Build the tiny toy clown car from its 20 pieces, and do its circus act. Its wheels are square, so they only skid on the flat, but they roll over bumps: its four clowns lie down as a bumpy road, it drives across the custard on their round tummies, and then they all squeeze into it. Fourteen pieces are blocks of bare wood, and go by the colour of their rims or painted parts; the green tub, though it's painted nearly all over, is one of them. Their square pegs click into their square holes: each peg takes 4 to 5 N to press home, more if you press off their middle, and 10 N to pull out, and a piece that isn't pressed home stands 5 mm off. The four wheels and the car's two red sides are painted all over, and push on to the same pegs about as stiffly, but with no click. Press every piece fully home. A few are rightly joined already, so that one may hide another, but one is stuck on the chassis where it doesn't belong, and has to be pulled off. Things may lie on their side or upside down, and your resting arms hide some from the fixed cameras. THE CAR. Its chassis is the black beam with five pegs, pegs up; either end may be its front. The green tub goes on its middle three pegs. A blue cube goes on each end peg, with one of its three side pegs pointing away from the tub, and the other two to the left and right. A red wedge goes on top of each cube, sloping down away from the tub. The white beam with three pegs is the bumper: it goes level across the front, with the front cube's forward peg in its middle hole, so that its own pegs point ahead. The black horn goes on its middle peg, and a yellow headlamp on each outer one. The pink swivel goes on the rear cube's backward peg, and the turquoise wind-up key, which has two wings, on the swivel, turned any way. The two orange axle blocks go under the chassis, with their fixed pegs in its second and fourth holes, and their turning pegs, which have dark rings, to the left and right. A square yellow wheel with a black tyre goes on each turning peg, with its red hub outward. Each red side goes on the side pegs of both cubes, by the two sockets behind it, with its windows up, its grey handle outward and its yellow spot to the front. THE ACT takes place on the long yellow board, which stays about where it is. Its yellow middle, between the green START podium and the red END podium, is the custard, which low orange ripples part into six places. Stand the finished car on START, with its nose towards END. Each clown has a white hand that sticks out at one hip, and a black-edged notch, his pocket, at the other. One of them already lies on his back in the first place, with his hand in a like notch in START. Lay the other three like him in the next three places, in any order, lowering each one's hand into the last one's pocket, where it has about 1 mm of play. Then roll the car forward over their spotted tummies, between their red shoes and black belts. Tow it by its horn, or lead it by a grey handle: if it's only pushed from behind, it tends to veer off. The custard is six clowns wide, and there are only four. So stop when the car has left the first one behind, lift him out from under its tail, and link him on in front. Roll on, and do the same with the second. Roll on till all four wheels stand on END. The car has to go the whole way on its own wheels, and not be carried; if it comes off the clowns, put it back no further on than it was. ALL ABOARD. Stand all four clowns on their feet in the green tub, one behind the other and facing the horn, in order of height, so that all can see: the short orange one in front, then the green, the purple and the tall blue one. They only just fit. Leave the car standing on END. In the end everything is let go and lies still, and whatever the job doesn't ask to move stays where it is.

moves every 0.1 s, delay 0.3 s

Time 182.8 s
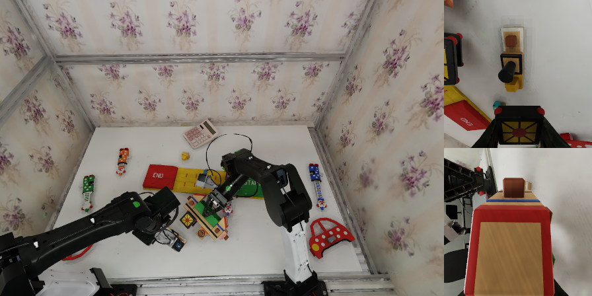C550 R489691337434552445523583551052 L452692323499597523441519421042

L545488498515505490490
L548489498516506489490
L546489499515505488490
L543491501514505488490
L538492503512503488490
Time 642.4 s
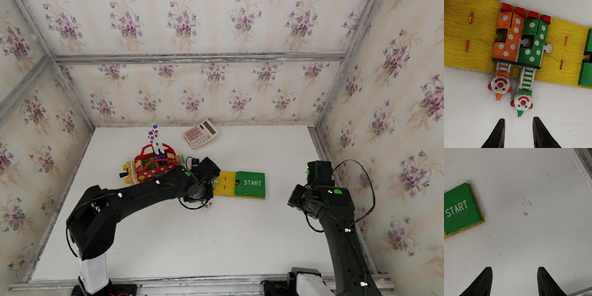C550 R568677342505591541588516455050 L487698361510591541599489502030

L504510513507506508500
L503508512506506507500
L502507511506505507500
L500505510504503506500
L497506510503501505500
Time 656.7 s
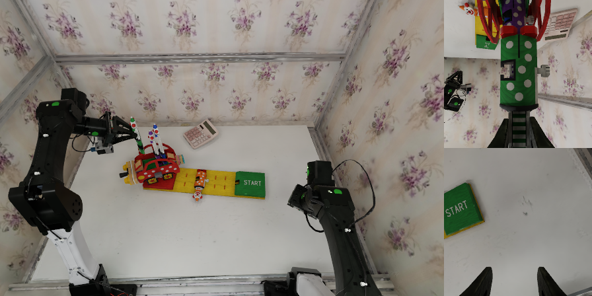C550 R568677342505591541588516455050 L431642387578555530468493594022

L509495494497502495490
L509495494497502495490
L509496493496502495490
L509496493497502495490
L509496493497502495490
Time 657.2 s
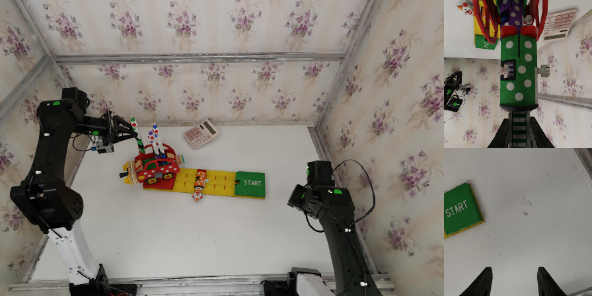C550 R568677342505591541588516455050 L431642388578554530468493594022

L509497493497502495490
L509497493497502495490
L509497493497502495490
L509496493497502495490
L509497493497502495490
L508497493497502495490
L507497494497501496490
L507498494497501496490
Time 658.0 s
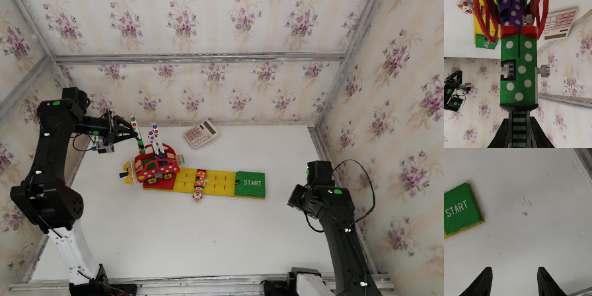C550 R568677342505591541588516455050 L431642388578554530468493595022

L506498494497501496490
L506498494497501496490
L506497494497501496490
L506497494497502496490
L506497494498502496490
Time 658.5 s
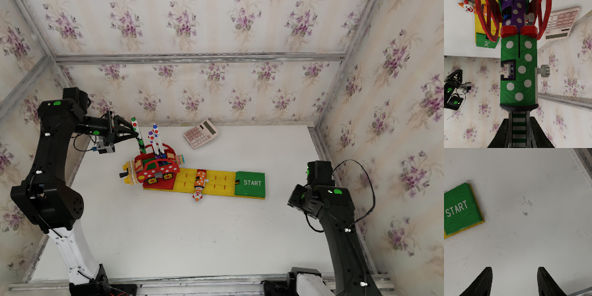C550 R568677342505591541588516455050 L432642388579554530468495595022

L506497494498502496490
L506497495498501497490
L506497495498501497490
L506497495498501497490
L506503495498502497490
L507509495498501496490
L507516496498501496490
L507515495500501497490
L507507496504501497490
L507502495505501497490
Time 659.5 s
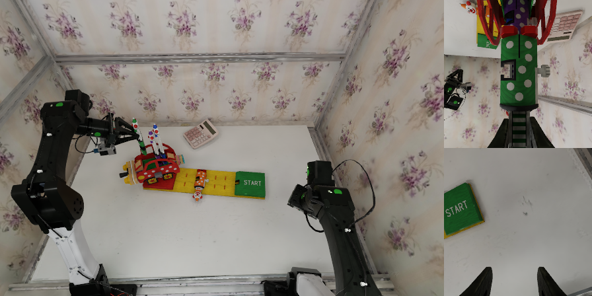C550 R568677342505591541588516455050 L432646388580554528468499595022

L507502496505501497490
L507502497504501497490
L508500497504501497490
L508497497504501497490
L508494496504501497490
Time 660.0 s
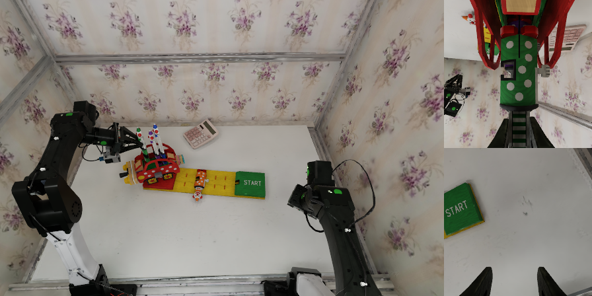C550 R568677342505591541588516455050 L432656388580554527468501595022

L508492496503501497490
L508491496503501497490
L508493496503501497490
L508495497503501497490
L507494496502501497490
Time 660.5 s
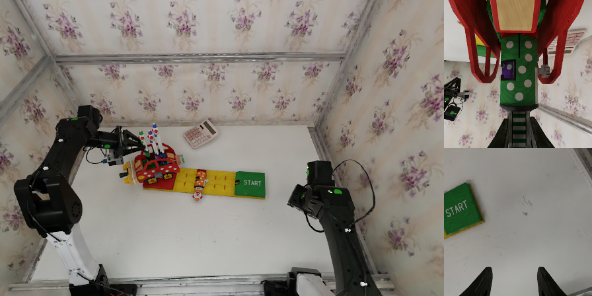C550 R568677342505591541588516455050 L433661389580554527468500595022

L507494495
L507494495
L506494495
L506494494
L506493494
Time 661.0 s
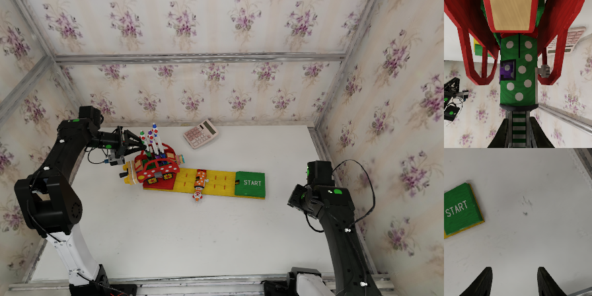C550 R568677342505591541588516455050 L434661390580553528467499595022

L506493494
L506494494
L505494494
L505494494
L505494494
L505494494
L505493494
L505494494
L505494495
L504494495
L503494495
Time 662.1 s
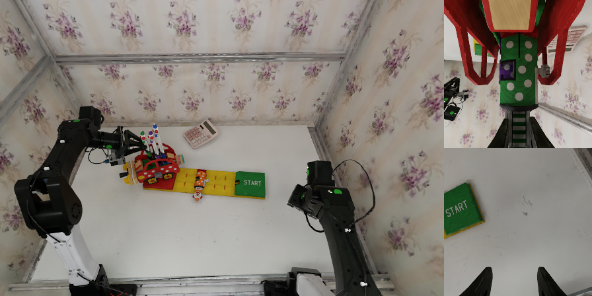C550 R568677342505591541588516455050 L434661390581552528468498595022

L503494495
L503494495
L503494495
L503494495
L503494495
L503494496
L502495497
L501497498
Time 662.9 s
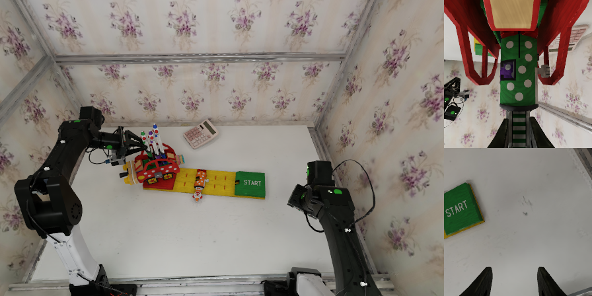C550 R568677342505591541588516455050 L435661390581552528468498595022

hold
hold
hold
L500500500
hold
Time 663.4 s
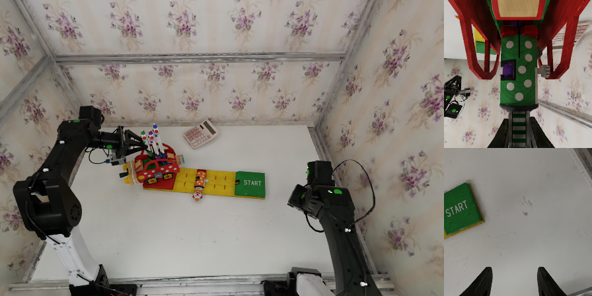C550 R568677342505591541588516455050 L436660389581551528468498595022

L500502501
L500504501
L500506502
L500508503498500500490
L499508504
L499509505498500500490
L499511505
L499513506497500500490
L499515506496500500490
L499517507496500500490
L499517507496500500490
L499515506496500500490
L499513506497500500490
L499512506
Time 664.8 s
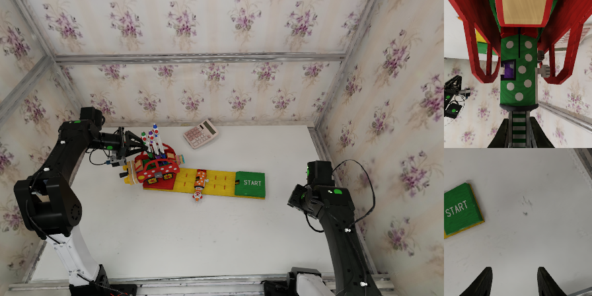C550 R568677342505591541588516455050 L436661389582551527468500595022

L500513505498500500490
L502515504500500501490
L503516503501500501490
L503515502502499501490
L502510501
L501506502503499502490
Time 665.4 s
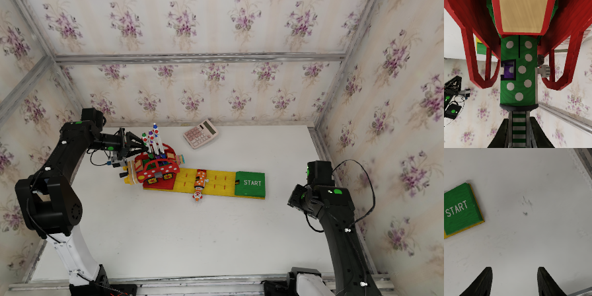C550 R568677342505591541588516455050 L436663389582551527469500595022

L500504503502499502490
L500506503
L500506503
L500505503
L499504503
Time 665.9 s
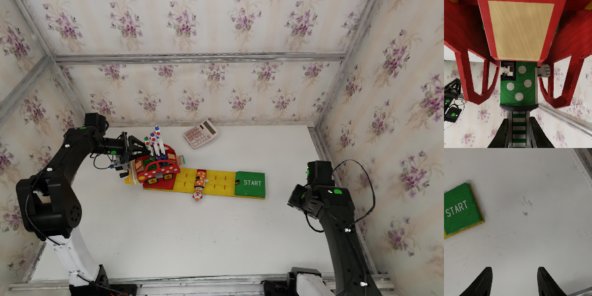C550 R568677342505591541588516455050 L437667389582550528468500595022

L500504503
L500504503
L500504503
L500504503
L500504503
L500504503
L500504503
L499504503
L500504502
L500504502
L500503501
L500503501
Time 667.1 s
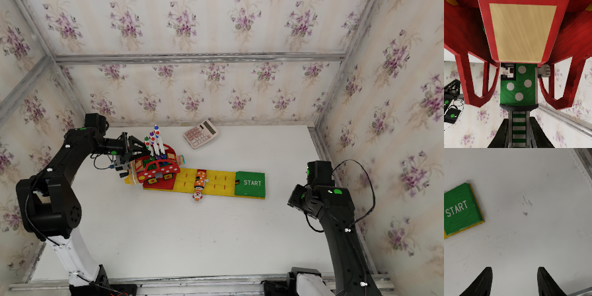C550 R568677342505591541588516455050 L437667389581551528468499595022

L500503501
L500503501
L500503501
L500503501
L500503501
L500503501
L500503501
L500503501
L500503501
L500503501
L500502501500500500515
L500502501500500500515
L500502501500500500513
L497501500
L495502499
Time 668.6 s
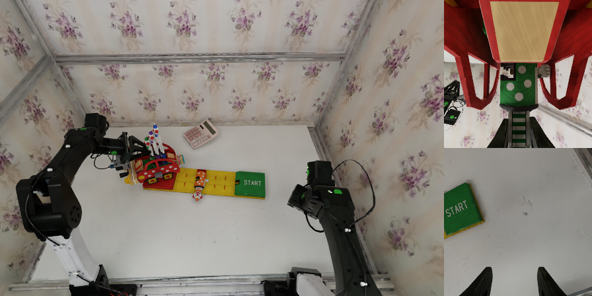C550 R568677342505591541588516455050 L438667389581551529468497595035

L496502499
L485495495
L473488492
L463480487498499500500
L460475484
